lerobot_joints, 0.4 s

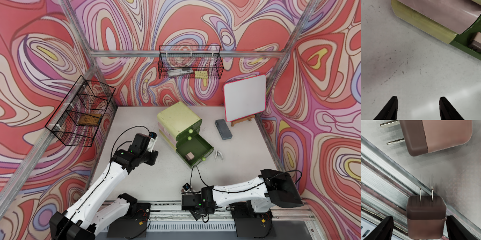R joints 89 92 50 -45 5 49, 14 -39 21, 8 7 -99, 64 -76 0, 63. L joints -24 56 50 -50 -2 -2, 235 200 166, 51 -20 -83, -38 -93 -1, 50. Camera -129 53 883, 64 0 -77, -1 -100 0
{"right_j1.pos": 88.9, "right_j2.pos": 91.6, "right_j3.pos": 49.7, "right_j4.pos": -45.0, "right_j5.pos": 5.4, "right_j6.pos": 48.9, "right_grip.pos": 66, "left_j1.pos": -24.5, "left_j2.pos": 56.4, "left_j3.pos": 49.9, "left_j4.pos": -50.1, "left_j5.pos": -1.9, "left_j6.pos": -1.8, "left_grip.pos": 53}

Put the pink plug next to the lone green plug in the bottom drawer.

{"right_j1.pos": 88.3, "right_j2.pos": 91.7, "right_j3.pos": 48.1, "right_j4.pos": -43.8, "right_j5.pos": 5.4, "right_j6.pos": 48.7, "right_grip.pos": 67, "left_j1.pos": -23.8, "left_j2.pos": 55.1, "left_j3.pos": 49.7, "left_j4.pos": -50.3, "left_j5.pos": -0.6, "left_j6.pos": -0.3, "left_grip.pos": 53}
